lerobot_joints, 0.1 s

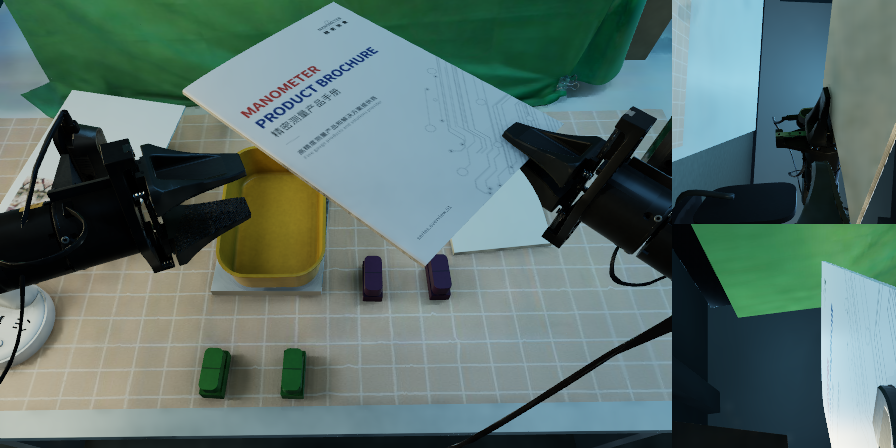R joints -5 57 -51 90 51 6, 289 -154 392, 71 71 -3, -11 7 -99, 4. L joints -4 58 -57 -84 66 -5, 233 97 393, 39 -91 -9, 7 -7 99, 50. Camera -4 5 732, 52 1 -86, 1 -100 -1
{"right_j1.pos": -5.4, "right_j2.pos": 57.4, "right_j3.pos": -50.9, "right_j4.pos": 89.7, "right_j5.pos": 50.7, "right_j6.pos": 6.4, "right_grip.pos": 4, "left_j1.pos": -4.2, "left_j2.pos": 58.1, "left_j3.pos": -56.5, "left_j4.pos": -84.4, "left_j5.pos": 65.9, "left_j6.pos": -4.6, "left_grip.pos": 50}

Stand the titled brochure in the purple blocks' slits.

{"right_j1.pos": -5.4, "right_j2.pos": 57.4, "right_j3.pos": -50.9, "right_j4.pos": 89.7, "right_j5.pos": 50.7, "right_j6.pos": 6.4, "right_grip.pos": 0, "left_j1.pos": -3.6, "left_j2.pos": 58.9, "left_j3.pos": -57.0, "left_j4.pos": -88.1, "left_j5.pos": 66.8, "left_j6.pos": -2.5, "left_grip.pos": 49}
